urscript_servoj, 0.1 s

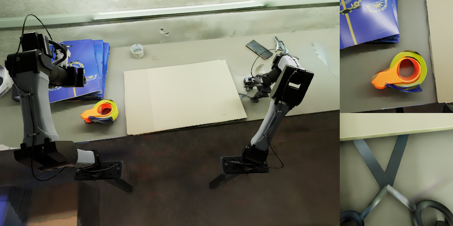R joints -26 133 103 -70 -18 -119, 386 -459 15, -1 35 -94, 100 2 -1, 75. L joints 12 78 98 -84 6 11, 276 374 303, 44 0 -90, 0 -100 1, 92. Camera -189 24 902, 46 -2 -89, -4 -100 0
servoj([-0.4488, 2.3240, 1.8058, -1.2224, -0.3094, -2.0684]) # right
rq_move(48) # right
servoj([0.2129, 1.3591, 1.7089, -1.4709, 0.0968, 0.1868]) # left
rq_move(0) # left

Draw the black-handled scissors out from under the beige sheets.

servoj([-0.4760, 2.3457, 1.8547, -1.2604, -0.3031, -2.0703]) # right
rq_move(50) # right
